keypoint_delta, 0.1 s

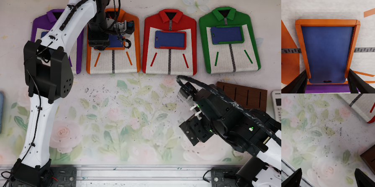R 145 746 167, -27 91 32, 76 0 65, 89. L -146 833 464, -3 100 0, 3 0 -100, 66. Camera 872, -1 95 30, 100 1 0

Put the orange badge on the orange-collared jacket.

R500500500497500497504500502 L502495502506503522505497501
